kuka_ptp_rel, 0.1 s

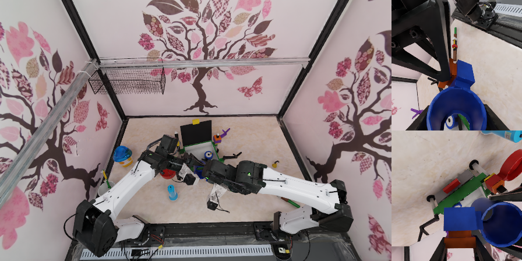R joints 71 83 83 -66 25 -94, 173 -24 239, 52 21 -83, 25 89 38, 33. L joints -30 74 60 -39 52 100, 200 40 228, -7 -87 -50, -57 44 -69, 58. Camera -125 60 888, 64 -1 -77, -3 -100 -1

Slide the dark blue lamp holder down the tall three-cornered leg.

R: PTP_REL {A1 0.16, A2 0.15, A3 -0.43, A4 0.50, A5 0.05, A6 0.16}
R: GRIP(0.0)
L: PTP_REL {A1 -0.09, A2 -0.07, A3 -0.01, A4 0.08, A5 -0.05, A6 -0.10}
L: GRIP(16.0)
